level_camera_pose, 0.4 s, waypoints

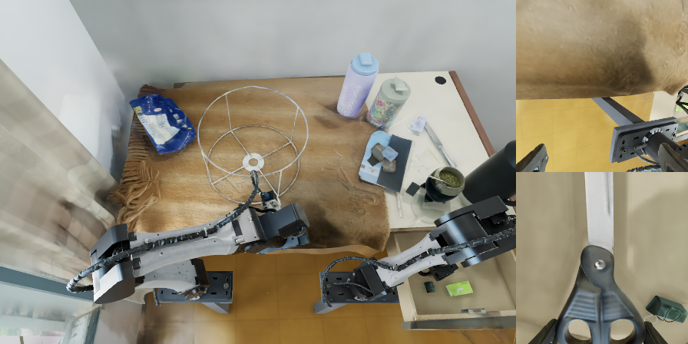R 505 988 204, -2 100 -2, 41 -1 -91, 69. L 66 796 234, 39 89 22, 90 -43 12, 93. Camera 914, -2 88 48, 100 2 0
R626747301498600498541499409069 L516699309539589522590457512093

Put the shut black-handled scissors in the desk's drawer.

R627752301499600499539499408066 L517699309539589523590457512093
